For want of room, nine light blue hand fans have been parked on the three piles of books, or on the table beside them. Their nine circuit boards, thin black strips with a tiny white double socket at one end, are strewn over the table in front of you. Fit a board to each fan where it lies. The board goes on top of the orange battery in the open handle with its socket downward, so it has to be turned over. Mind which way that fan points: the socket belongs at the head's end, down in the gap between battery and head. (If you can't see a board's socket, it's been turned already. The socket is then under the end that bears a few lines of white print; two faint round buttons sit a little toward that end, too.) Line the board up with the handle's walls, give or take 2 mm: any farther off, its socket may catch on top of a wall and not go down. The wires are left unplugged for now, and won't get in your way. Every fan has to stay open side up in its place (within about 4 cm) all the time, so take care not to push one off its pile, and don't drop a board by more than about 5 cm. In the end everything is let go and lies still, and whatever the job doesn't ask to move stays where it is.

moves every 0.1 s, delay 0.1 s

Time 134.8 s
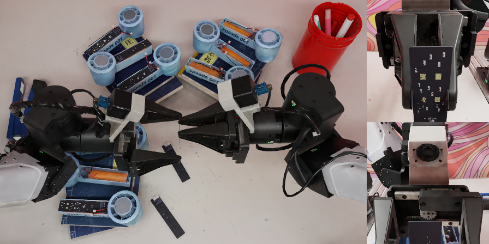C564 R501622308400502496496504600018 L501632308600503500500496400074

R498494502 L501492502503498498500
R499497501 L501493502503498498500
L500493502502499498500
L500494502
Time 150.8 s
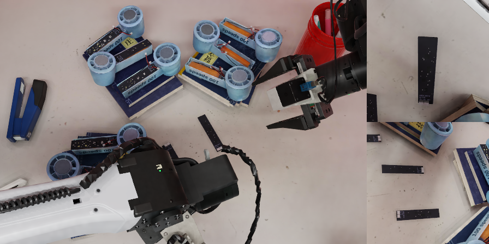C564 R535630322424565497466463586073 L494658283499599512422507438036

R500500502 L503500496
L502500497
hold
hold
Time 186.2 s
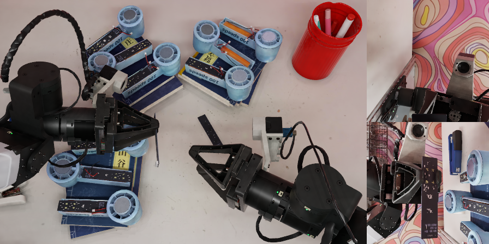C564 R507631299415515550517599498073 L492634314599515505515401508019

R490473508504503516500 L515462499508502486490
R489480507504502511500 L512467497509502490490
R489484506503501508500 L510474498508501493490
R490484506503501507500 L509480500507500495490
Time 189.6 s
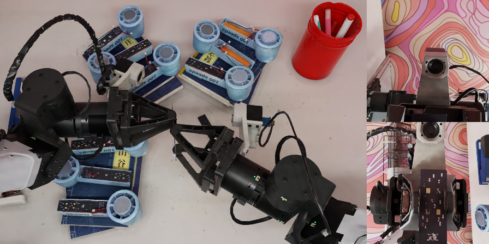C564 R499625305415501552501600500073 L499626313600502503502400505019

L501492500503500499490
L501492500503500499490
L501492500
R500502499 L501492500
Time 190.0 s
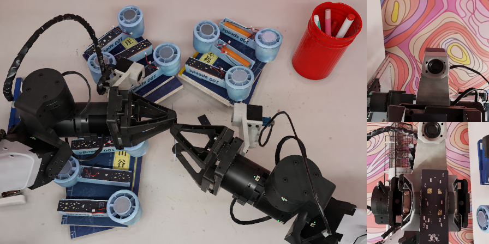C564 R499625305415501553501600500073 L499626313600502502502400504019

R499501497 L501492500
R497499495 L500493500
R498499496 L500495500
hold
hold
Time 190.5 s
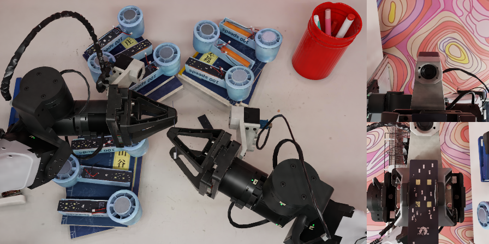C564 R498625303415501552501600500073 L499624313600501502501400502019

hold
hold
hold
hold
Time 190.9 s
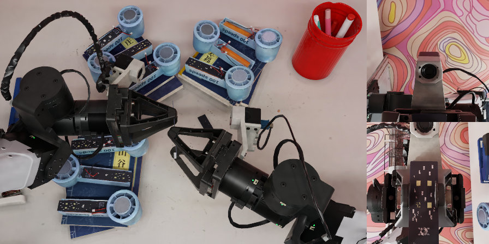C564 R498624303415501552501600500073 L499624313600501502501400502019

hold
hold
hold
hold
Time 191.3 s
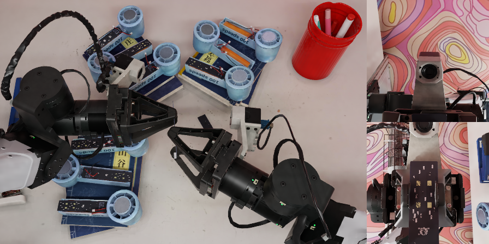C564 R498625303415501553501600500073 L499624313600501502501400502019

hold
R500499500500500500460
R500499500500500500460
R500499500500500500460
R500500500500500500466
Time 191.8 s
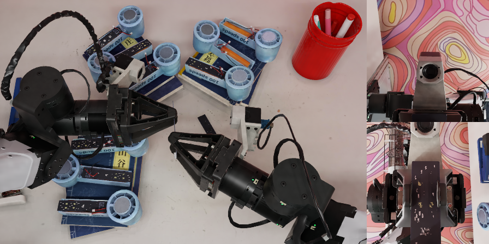C564 R498624303415501553501600500029 L499624313600501502501400502019

R500501500499500500475
R500501500500500500482
R500501500500500500482
R500501500500500500482
L500500500500500500514
L500500500500500500514
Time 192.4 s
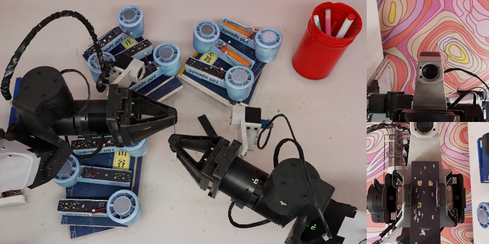C564 R498624303415501553501600500019 L499624313600501502501400502019

L500500500500500500512
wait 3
R505500497 L492500501
R511500495 L483500502
R517502502502501494490 L485501501523500500500
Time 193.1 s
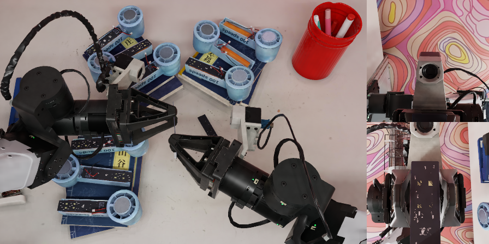C564 R498623303415500553500600500019 L499624314600501503501400501031

R521508510503501488490 L489503499545500501500
R519515519504501481490 L496506494563502503514
R514517521505499478490 L497507493573502503514
R509514519506496478490 L498507493577502503507
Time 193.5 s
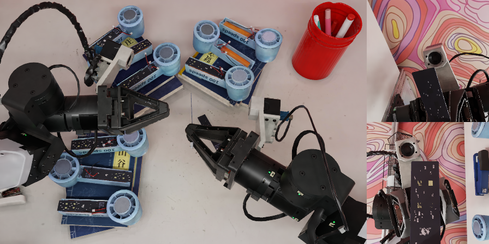C564 R505622308418504557508600504019 L496623315600500505502408461041

R508512518507495478490 L498508494579502503500
R508514518506494477490 L498508494581501503500
R507515519506493477490 L498508494582501503500
R507515519505493477490 L497511499564503509500
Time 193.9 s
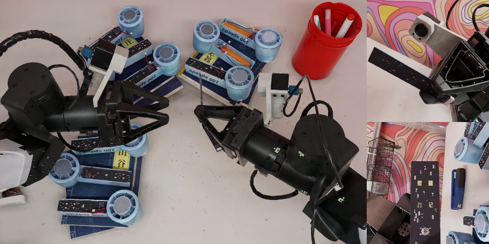C564 R509623317420515558526596511019 L496623315600500505504461408044

R508515519505493478490 L496515504545503515500
R508514518505492478490 L501518506529504519500
R508514519505492478490 L505522507521504522500
R508513519505491478490 L507533506514504524500
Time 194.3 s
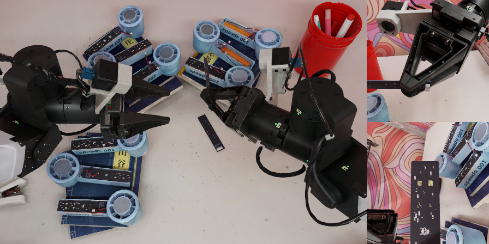C564 R512624325423528557544588517019 L497622318599509505503513401044

R508513518505491479490 L508539504510503526500
R509514518505491479490 L509542502508504527500
R509514518505490479490 L509544502507504527500
R510514519504490479490 L507544502507504527500
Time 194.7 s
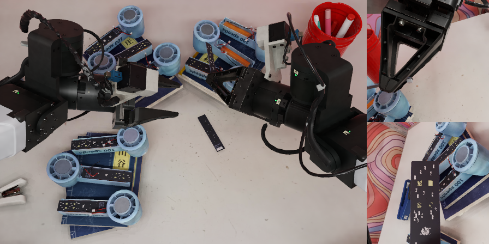C564 R515625334427539556559577525019 L500625322596529506496532405044

R510512519504490480490 L507542502507505527500
R510513519503490480490 L507540502507506527500
R510513518503489480490 L507538502507507527500
R510514518502489480490 L505538501506507527500
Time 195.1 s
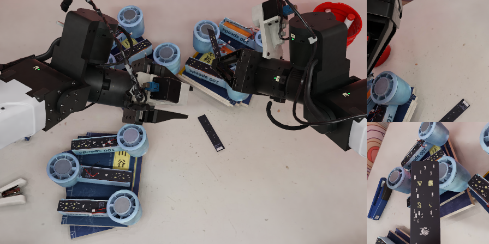C564 R518626343432549554571562533019 L505631324587549507483542411044

R511515518502489480490 L504538501506508527500
R511515518501488481490 L504538501506508527500
R512515518501488481490 L504538500505509527500
R513516518501488481490 L503538499504510527500
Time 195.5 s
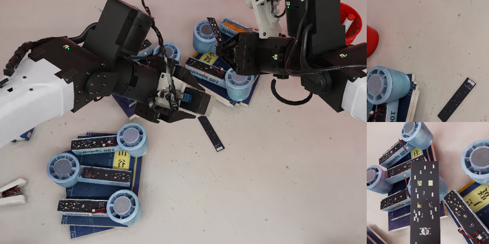C564 R520628352437558552578547542019 L509635326574567508466547419044

R513516517500488480490 L502537499504510527500
R514517517500489480490 L501537499503510527500
R515517518499489480490 L501537498502511528500
R517518517499489480490 L500537498501511528500
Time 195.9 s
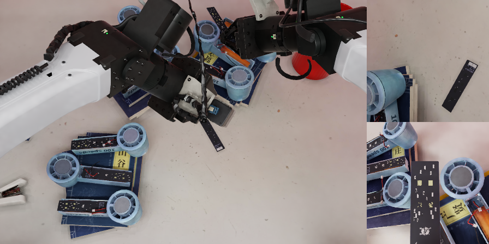C564 R523629360443566548580531552019 L513640329559580509448546428044

R517519517498488480490 L499538497501512528500
R517521516497488481490 L496539495499512529500
R517521515497488481490 L495539494499512529500
R514520506496491486490 L491534493497508523500
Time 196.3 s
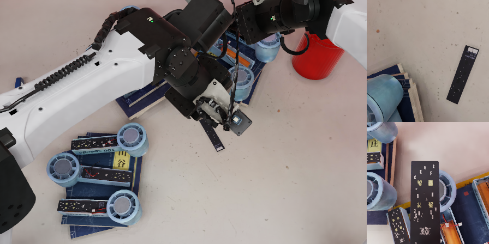C564 R526630369450574545578515561019 L518645331541591510430538439044

R514519504495491487490 L488534491495508522500
R514518503495492488490 L488532491495507521500
R513517507496492488490 L491530493495508520500
R512517502495494491490 L491529489494506517500
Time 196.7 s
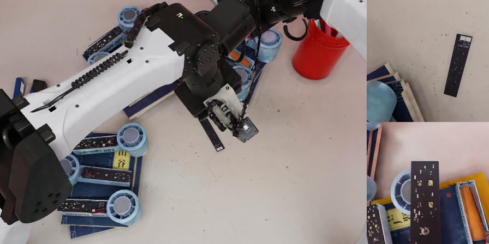C564 R529633374456579543573504568019 L520649333526596511420528448044

R511518499494495492490 L489529488493505516500
R510517497494495493490 L487527489493504515500
R510516499495496493490 L489527491494504515500
R510517499495496493490 L490528490493504515500
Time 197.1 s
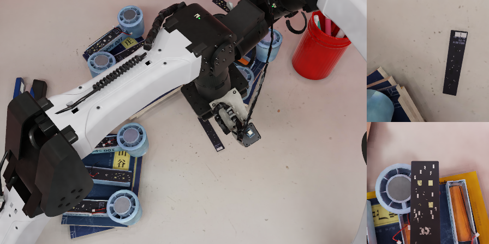C564 R530634376459582540571500571019 L520651333519598510415522452044

R510517500495496493490 L490528489493505515500
R510517500495496494490 L490528488493504515500
R509515498494497495490 L487525488493503513500
R508514495494498497490 L487523488493501511500
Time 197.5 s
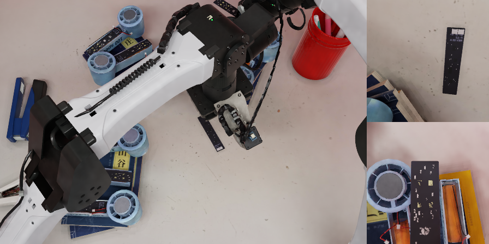C564 R531636378462584539568496573019 L521653333513599511412516456044

R506512494494499498490 L487521488492500509500
R505511494495499498490 L489520489493500508500
R504511494495499499490 L491520489493500507500
R504511494495500499490 L491520490493500507500
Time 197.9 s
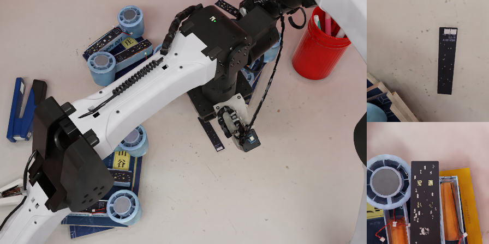C564 R532637378463585539567495574019 L520653333510599510411514457044

R504511494495500499490 L491520490493500507500
R504510494495500499490 L491520490493500507500
R504511494495500499490 L492520490493499506500
R504510494495500500490 L492520490493499506500
R503510494495500500490 L493519491493499506500
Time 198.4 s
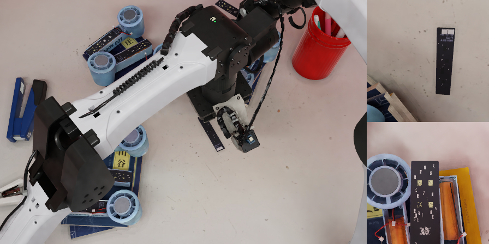C564 R532637378464585539567495574019 L519654332509599510411513457044

R503510494495500500490 L493518491493499506500
R503510494495500500490 L493517491494499505500
R503510494495500500490 L494515492495499504500
R503510494495500500490 L494513492495499504500
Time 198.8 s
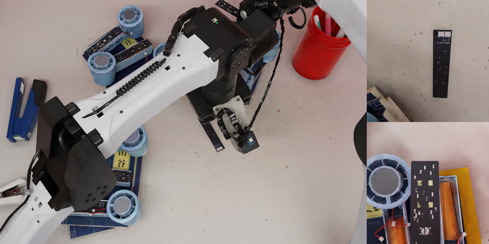C564 R532637378464585539567495574019 L519655332508599508410510457044

R503510494495500500490 L495511493495499503500
R502509495495500500490 L496509494496499503500
R501509496496499500490 L496509494496499503500
R499507497497499500490 L496509494496499503500
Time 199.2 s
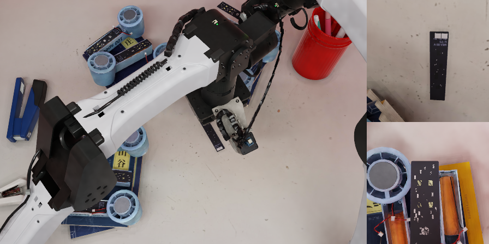C564 R533638377465586537567496574019 L519656332507599508410510457044

R498502498 L496509494496499503500
R498500499 L496510494496499503500
R498500500 L496509494496499503500
R498500500 L497508495496499502500
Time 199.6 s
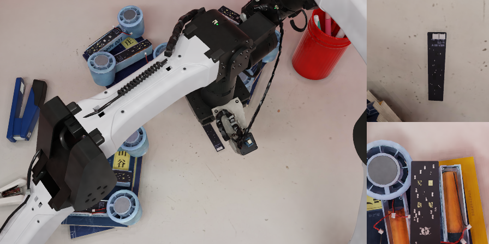C564 R534639376465587535567497574019 L518656331506600507410509457044

R498499500 L498508495497499502500
R497499500 L498507496497499501500
R498499500 L498507496497499501500
R498499500 L498507496497499501500
R497504510499498501490 L501518492496499502500
R496509521498497501490 L504528487496499503500
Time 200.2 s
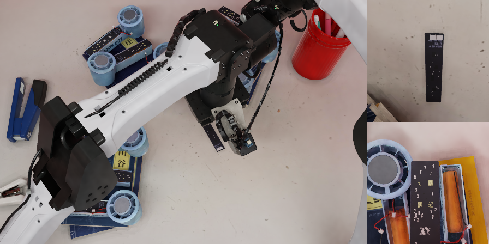C564 R534639377465587535567498574019 L518657331505600506410508457044

R498515528497497500490 L506538486495500504500
R500519523496497500490 L508538489496500503500
R501514511496497500490 L507530494497499501500
R502511503497496501490 L503528497497498501500
